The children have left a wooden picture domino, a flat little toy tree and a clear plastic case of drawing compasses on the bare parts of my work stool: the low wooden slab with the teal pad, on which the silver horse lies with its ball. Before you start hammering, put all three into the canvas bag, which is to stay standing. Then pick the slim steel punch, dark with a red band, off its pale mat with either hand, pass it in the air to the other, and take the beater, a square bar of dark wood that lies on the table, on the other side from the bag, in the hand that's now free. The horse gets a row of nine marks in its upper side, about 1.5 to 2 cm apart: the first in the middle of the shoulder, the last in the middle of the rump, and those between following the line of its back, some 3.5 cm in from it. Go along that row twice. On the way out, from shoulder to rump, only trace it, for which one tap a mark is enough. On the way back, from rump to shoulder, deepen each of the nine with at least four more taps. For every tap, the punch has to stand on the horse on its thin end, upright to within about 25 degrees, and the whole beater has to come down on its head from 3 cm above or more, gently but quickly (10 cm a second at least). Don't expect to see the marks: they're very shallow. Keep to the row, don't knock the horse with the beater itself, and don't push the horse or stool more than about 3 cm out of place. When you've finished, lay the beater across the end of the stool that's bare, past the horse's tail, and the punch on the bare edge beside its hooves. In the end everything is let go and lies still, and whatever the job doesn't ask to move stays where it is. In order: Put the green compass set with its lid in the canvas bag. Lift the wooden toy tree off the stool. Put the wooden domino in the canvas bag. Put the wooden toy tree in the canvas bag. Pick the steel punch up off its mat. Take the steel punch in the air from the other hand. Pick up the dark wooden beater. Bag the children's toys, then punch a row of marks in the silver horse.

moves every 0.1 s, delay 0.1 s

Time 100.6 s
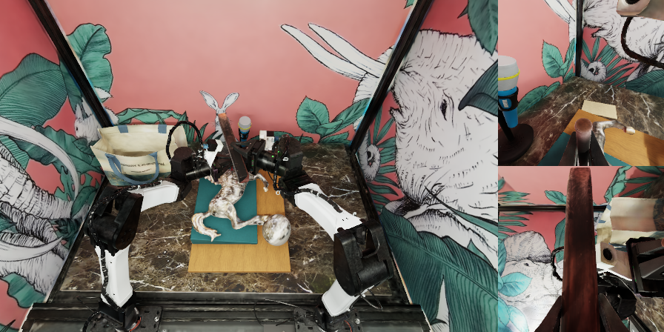C550 R485646384412501547500600498031 L488677399591509540540493409009

R499510502 L499478499507500498492
R499505501 L500478500507500497492
L500478500507500497492
R500498499 L500479500507500497492
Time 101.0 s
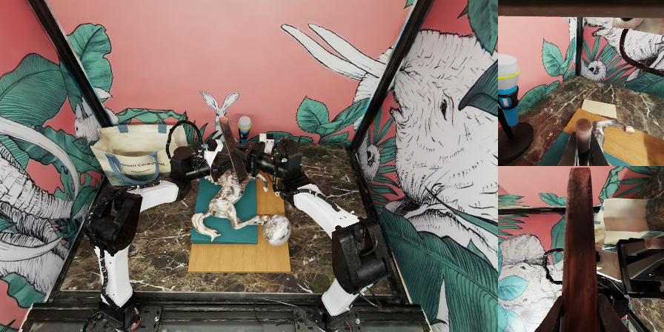C550 R485649384412503548501600496031 L488677398591510540540493409009

R500497499 L500480500507500497492
R500497500 L500483501506500498492
R500497500 L500489501505500498492
R500498500 L500496500
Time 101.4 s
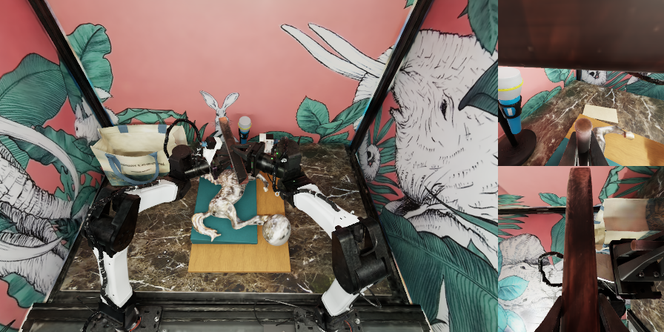C550 R485649384412503548501600496031 L488672399591506540540496409009

R500498500
L500504500
L500505500
L500506500
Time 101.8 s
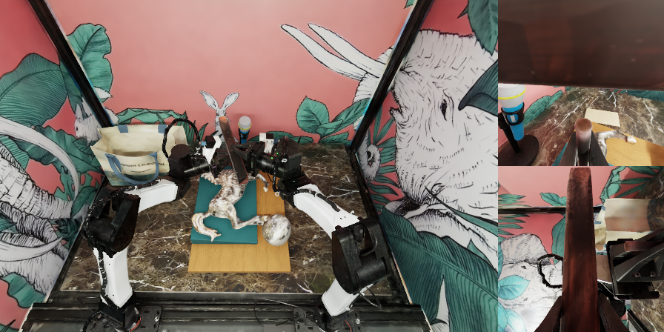C550 R485649384412502548501600496031 L488670399591504540540499409009

L500506500
L500506500
L500505500
L500505500
L500505500
R499500491 L498504491
R497500482 L497503482
R497500483 L497511483
R500493486 L499511489
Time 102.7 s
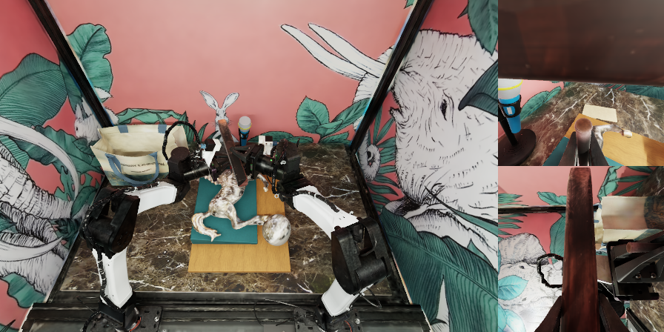C550 R484652383412504547502600494031 L487674396591506540540496409009

R503484492503500501490 L501513495500500500492
R505484495503501501490 L502520497496500502492
R505500495503501501490 L503519498496500502492
R505516496503501501490 L503516499496500502492
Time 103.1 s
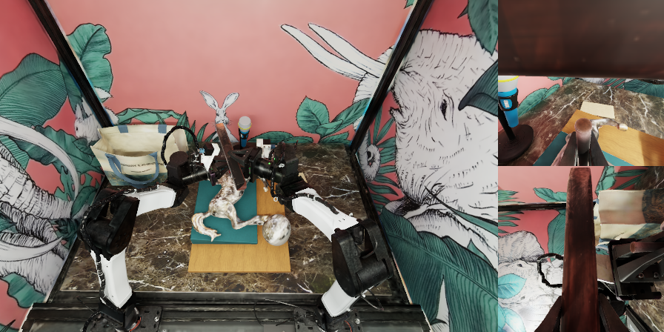C550 R483652381411504546502600494031 L486676394591506540540496409009

R504530496 L503516499496500502492
R503538499 L503515499497500502492
R502539502503501501490 L503513499498500501492
R501542504 L503511499
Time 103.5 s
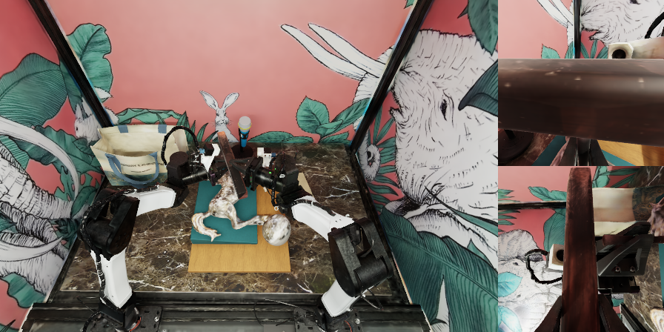C550 R483662379411504546502600494031 L486676394591507540540496409009

R502514504 L502509500
R502494504 L502507500
R502480504496501498490 L502507500
R502466504496501498490 L503499500501500500492
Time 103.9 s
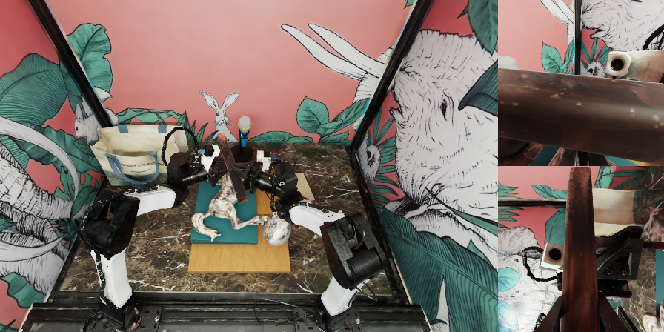C550 R483664379411500546500600499031 L486677394591507540541495409009

R503453502498501499490 L503492500502500499492
R503445500 L502485501503500499492
R503460499 L501478501503500499492
R503479499 L501471501503500499492
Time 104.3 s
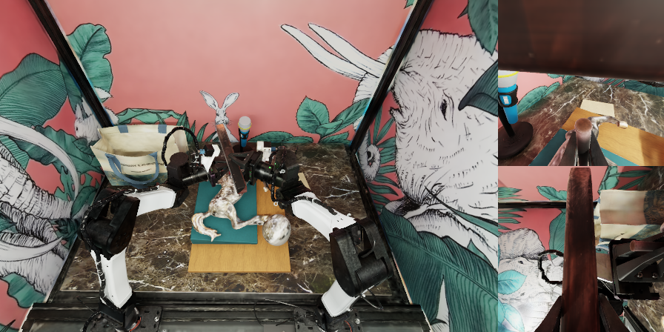C550 R483652380411501546500600499031 L486677394591507540541495409009

R502496491496501498490 L501474492504500499492
R501501483496501498490 L500476482504500498492
R502498484 L499490483504499498492
R501496487 L501505487503500499492
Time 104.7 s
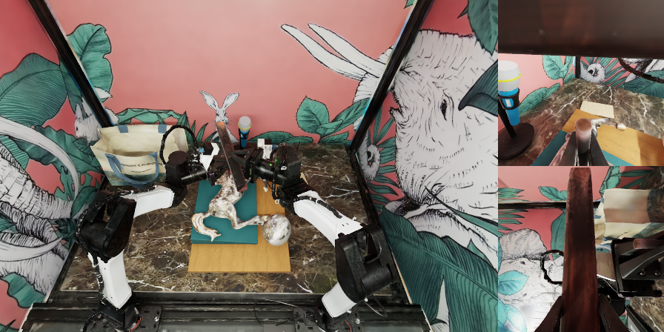C550 R483650378411502546501600496031 L485674393591507541541496409009

R502497495 L503514494500500500492
R502501498 L503518497497500501492
R502516498 L504515498497500501492
R501530498 L504513498
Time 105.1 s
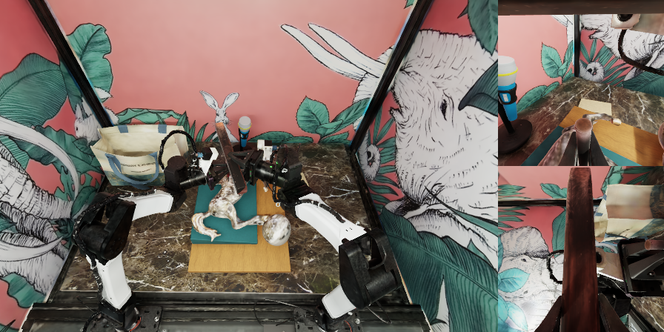C550 R483649376411502546500600497031 L485677390591507541542495409009

R501541499 L504509498
R500542500 L504509498
R499541503503500501490 L504507498499501500492
R499542503503500501490 L504505499500501500492
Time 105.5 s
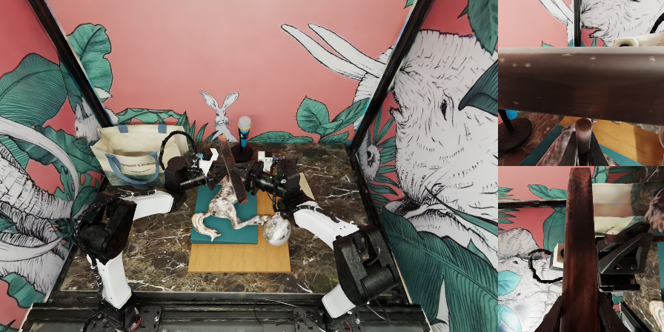C550 R484662374412505547502600494031 L485677390591507541542495409009

R499511503504500502490 L504505499
R499494503 L504505498
R499479503497500498490 L504505498
R499465503497500498490 L504498498501501500492
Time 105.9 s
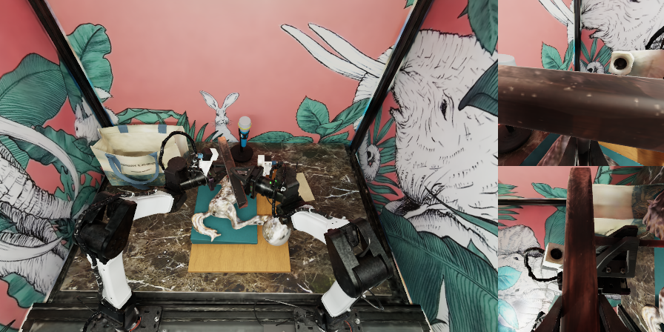C550 R484665375412501547500600499031 L485677390591507542542496409009

R500452501 L504491498502501499492
R501445499 L504484499503501499492
R501461499 L504477499503501499492
R500481499 L504470499503501499492
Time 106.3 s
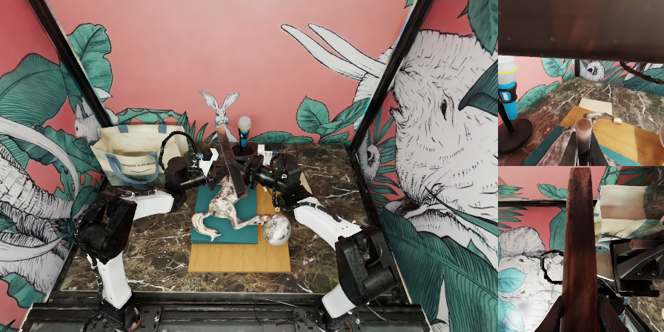C550 R483651376412501547500600498031 L485677390591507542542496409009

R499498491497500498490 L504472489503501499492
R499503482497500498490 L502475480504500498492
R499499483 L502488480504500498492
R500497487 L501504486503500499492
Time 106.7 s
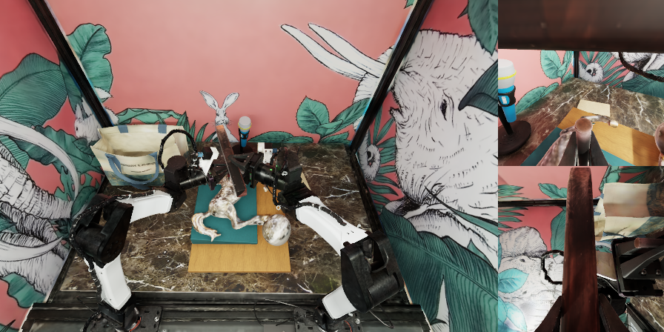C550 R483650373412503547501600496031 L486675388591507541542496409009

R501496496 L500513495500500500492
L500516499498500501492
R501515500 L501513500
R501530500 L501509500
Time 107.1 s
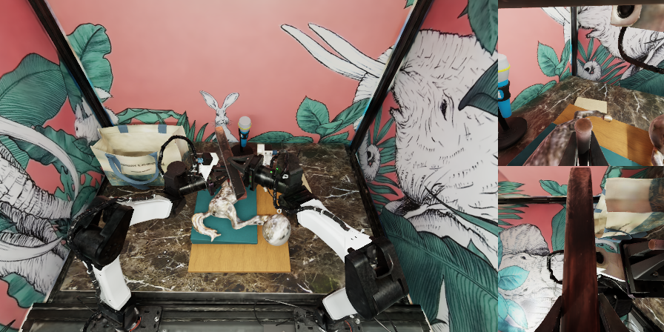C550 R483649371411502546501600497031 L485677385591507541541496409009

R501542500 L501509500
R500544501 L501510500
R499542504503500501490 L501508500
R499541504504500502490 L501506500499500500492
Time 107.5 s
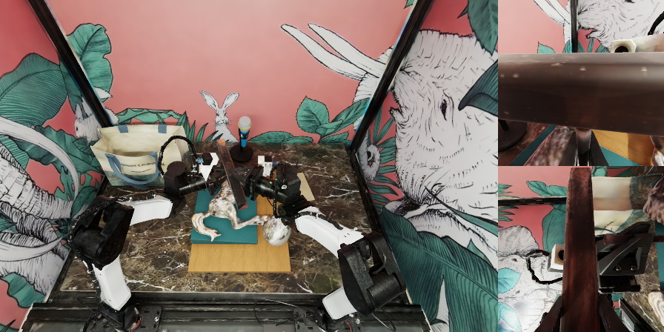C550 R483662370412505546502600493031 L485677385591507541541496409009

R499512504503500502490 L501506500
R499494503 L501506500
R499482503496500498490 L501506500
R500480503496500498490 L501506500
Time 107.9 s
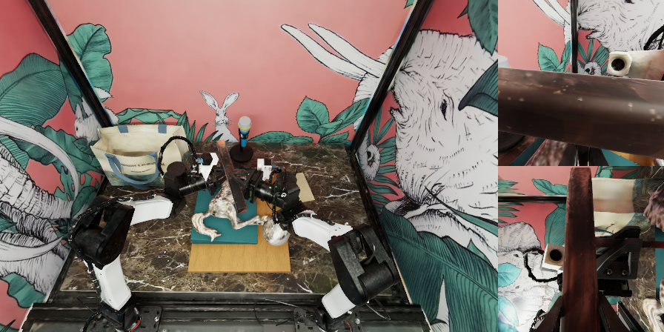C550 R483664370411500547500600499031 L485677386591506541542496409009

R500460502 L501491500500500500492
R500444501 L501476500502500499492
R500451501 L501477500
R501468499 L501477500
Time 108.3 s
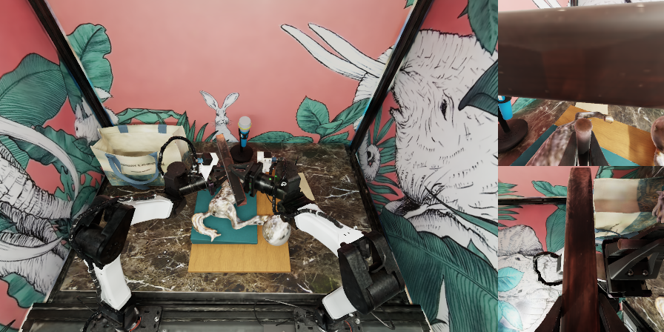C550 R483654371412502547501600497031 L486677386591506541542496409009

R501492499 L500477499
R500505501496500498490 L500477499503500499492
R499503502497500499490 L500477499503500499492
L500477499503500499492
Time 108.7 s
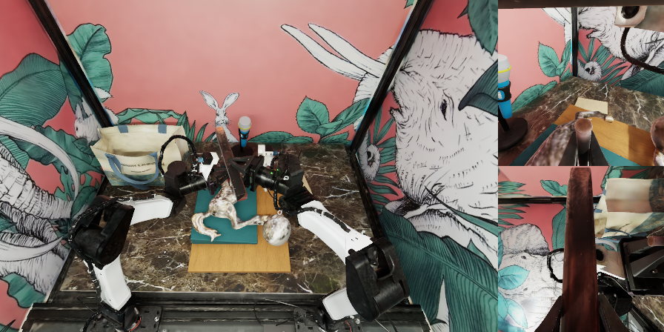C550 R483649371412502547501600497031 L486677386591508541542495409009

R499498502 L501477499504500498492
R499497502 L501480499505500498492
R499496502 L501487499504500498492
R500496502 L500495500
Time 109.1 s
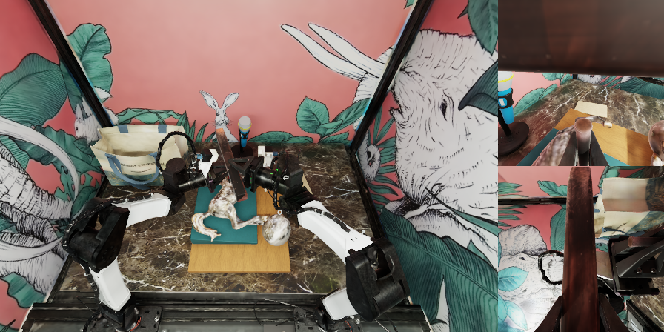C550 R483649371412503547501600496031 L486672386591506541542497409009

R500498501
hold
hold
hold
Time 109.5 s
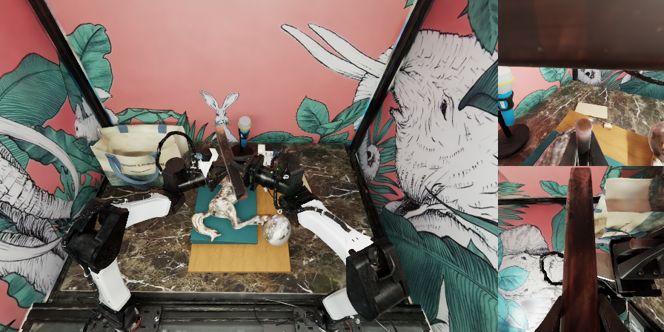C550 R483648371412502547501600496031 L486671385591505541542497409009

hold
L500502501
L500503501
L500504500
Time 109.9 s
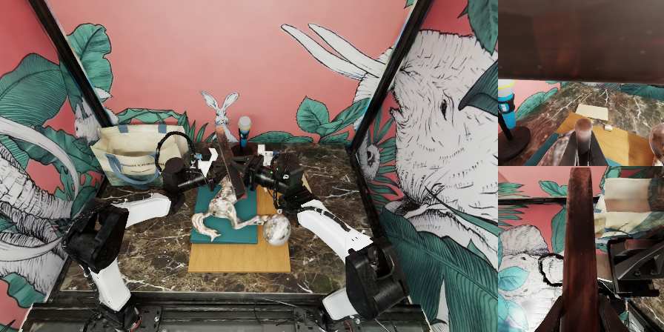C550 R483649371412503547501600496031 L486671386591504542542498409009

L500504500
L500504500
R498500491 L498502491
R495500483 L496501482
R496500483 L496510483
R498500485 L498515487
R502497491 L500520494498500501492
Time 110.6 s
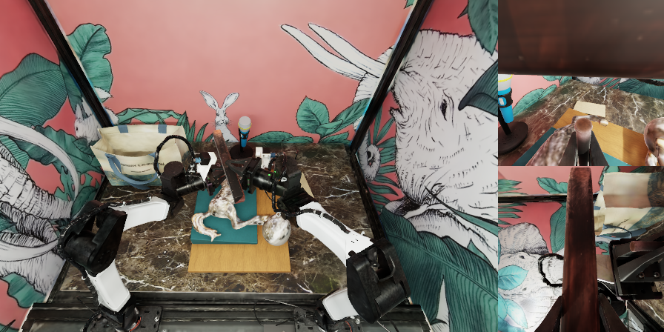C550 R481649368411503546501600495031 L485673382591505542542498409009

R503498495 L500528496494499503492
R503514495 L500527497494500503492
R502529494 L500524498494500503492
R502541495 L500519498495500502492
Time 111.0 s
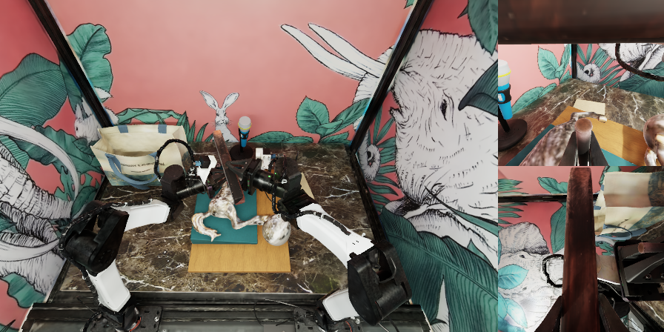C550 R482651368411503546501600496031 L485675382591506542542497409009

R500543497 L500516498496500502492
R499542500 L500514498497500502492
R499543501 L500512498498500501492
R499514500 L501508498
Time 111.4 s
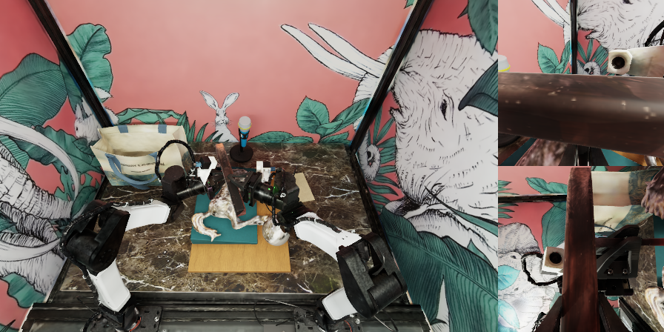C550 R482664366411502546501600496031 L484677382590507543543496410009

R499494500 L501507498
R499480500496500497490 L501507498
R499466499496500497490 L502499497500501500492
R500454498 L502492497501501500492
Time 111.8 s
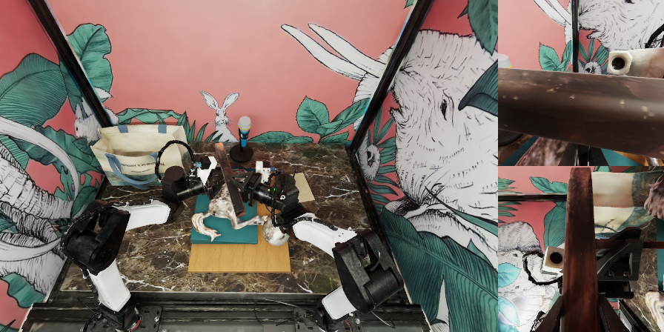C550 R482663367411501546500600497031 L484677382590507543544496410009

R500451497 L502486498502501499492
R500469497 L501479498
R500489498497499498490 L501472498
R496503490496499497490 L497473490
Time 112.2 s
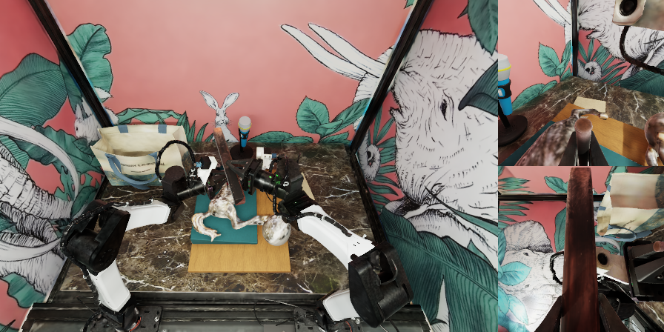C550 R482647367412499547499600500031 L485676382590507543544496410009

R492505483497498497490 L493479481503500499492
R492501483 L494497483
R496499487 L496517487
R501501494 L499526495497500502492
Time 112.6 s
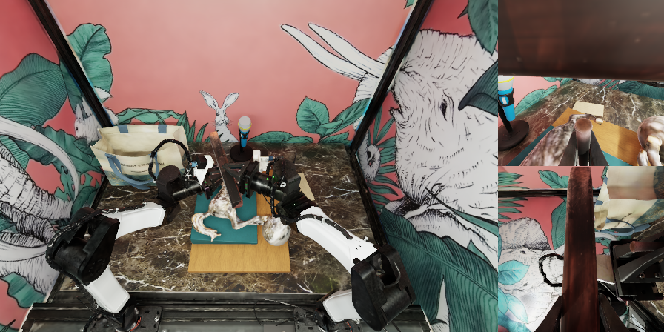C550 R479648364410501544500600497031 L483671378590504543543498410009

R502505498 L500529498494500503492
R502520497 L501522499495500503492
R501534497 L501514498496500502492
R500543498 L501511498497500501492
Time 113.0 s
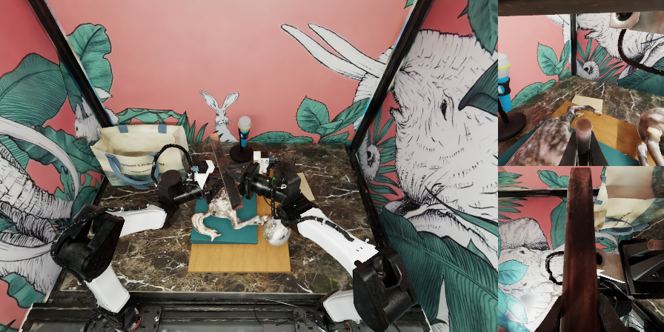C550 R480651363411503545501600496031 L483677378590507543544496410009

R499542500 L500510498497500501492
R498539502504500502490 L500509498498500501492
R497538503504500502490 L500507498499501501492
R498512502503500502490 L501506498
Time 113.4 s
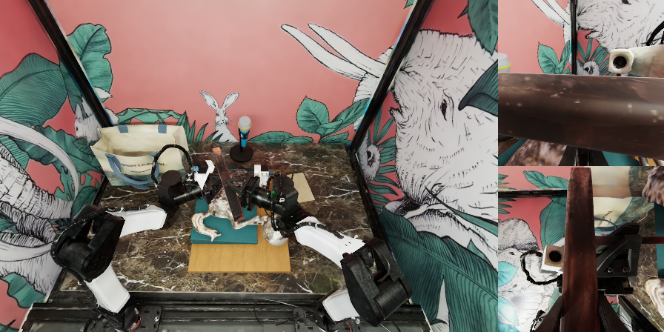C550 R481664362411503545501600496031 L483677378590507544544496410009

R498495502 L501507498
R498480502496500498490 L501507498
R498466502496500498490 L501499498500501500492
R498453501 L501492498501501500492
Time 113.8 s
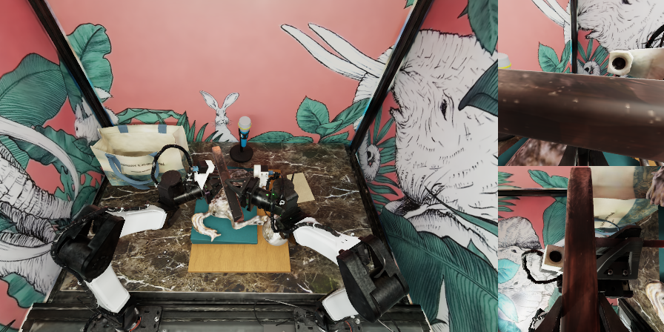C550 R480663362411502545501600497031 L483677378590507544544496410009

R499448500 L501485498503501499492
R499465499 L501478498
R499485499 L501472498
R494500492497498498490 L496473491503500499492
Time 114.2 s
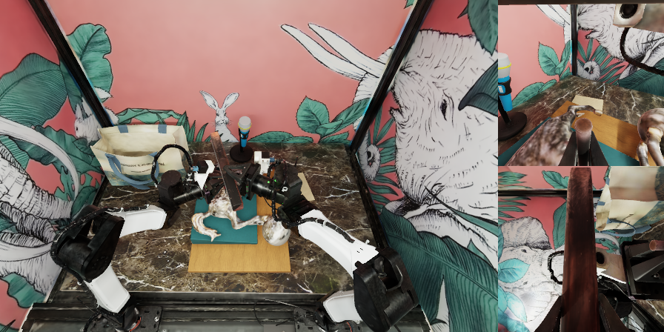C550 R480648363411500546500600499031 L483676378590507544544496410009

R489503486497497498490 L491477484503499499492
R489498486 L492495485
R494496491 L494514489
R500495497 L497525496497499502492
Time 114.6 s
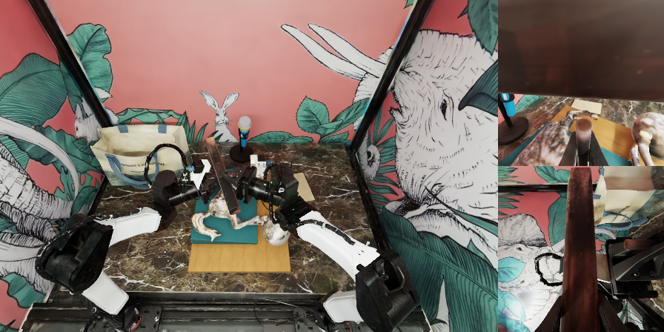C550 R477649359410504543502600496031 L481672374590505544544498410009

R501496500 L499527499495499503492
R501511500 L499518500496499502492
R501526499 L500510500
R500539499 L500510500
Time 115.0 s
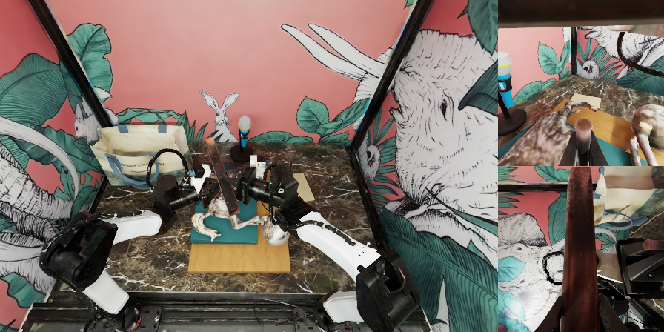C550 R478651359410504543502600496031 L480676373589507545545496411009

R500544501 L500511500
R498541503503500502490 L500509500498500501492
R498540504504500503490 L500507500499500501492
R498513503502500502490 L500507499
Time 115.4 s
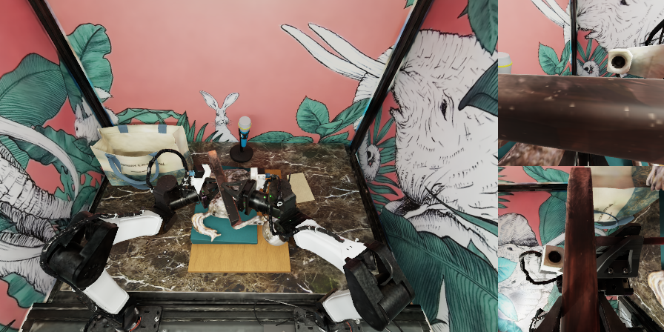C550 R478663358410503543502600496031 L480676374589507545545496411009

R499495503 L500507499
R499483502496500498490 L500507499
R499482503496500498490 L500507499
R499462502 L500492499501500500492
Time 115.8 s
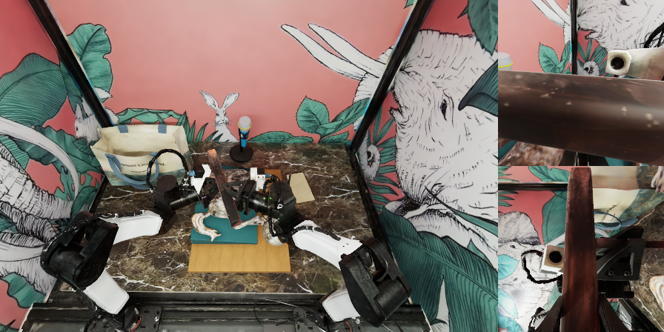C550 R478663358410502543501600498031 L480676374589506545545496411009

R499446502 L500477499503500499492
R500454501 L500477499
R501470500 L500478500
R500495499 L500479500503501499492
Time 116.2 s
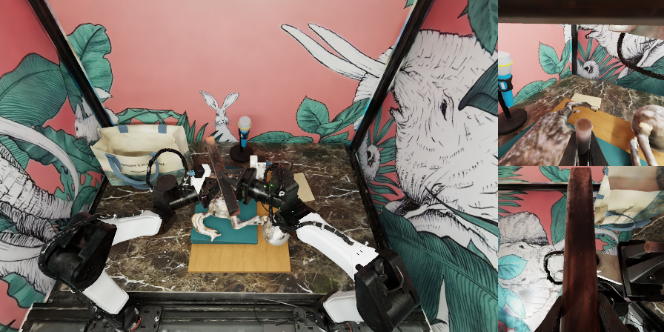C550 R478648359410500543500600500031 L480676373589507545545496411009

R498508502495500498490 L500480500504501499492
R498506502496500498490 L500480500504501498492
R498502502 L500478500505500498492
R498500502 L500480500505500498492
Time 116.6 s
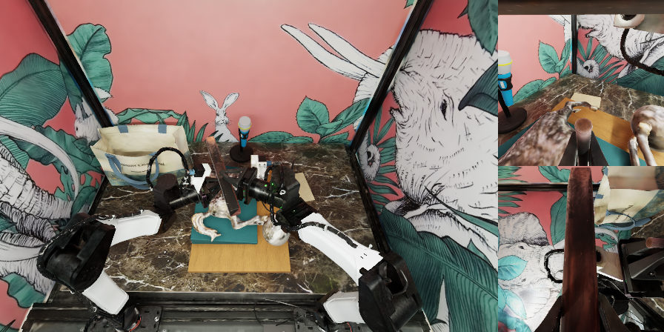C550 R478649358410503544501600497031 L480675374589508545545495411009

R498497502 L500486500503500499492
R498496502 L500495500
R498497502 L500502500
L500504500
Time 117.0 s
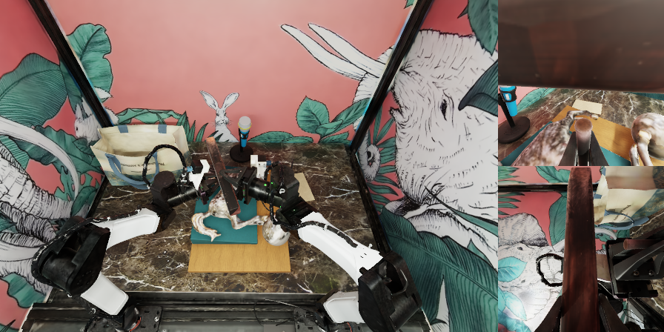C550 R478648359410503544502600496031 L480670374589504545545498411009

L500503500
L500502500
L500502500
L500502500
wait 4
R496498492501499501490 L496499492
R492497484 L491497485500499500492
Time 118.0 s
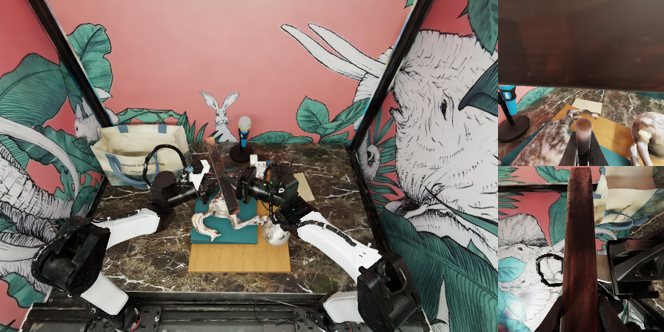C550 R477649359410504543502600496031 L480670374589505545545498411009

R494497485 L491507485
R499498490 L494517490
R505498496 L497527497497499501492
R506499498 L498532499494499503492
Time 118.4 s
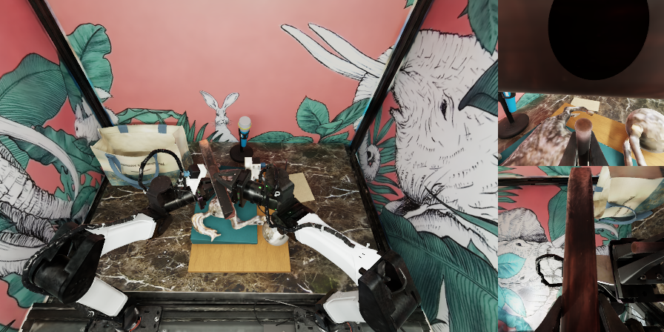C550 R474648356409503541502600496031 L478672370589505545545498411009

R506514497 L499524500495499502492
R506528496 L499515500497499501492
R505542497 L499511500
R504547499 L499511500
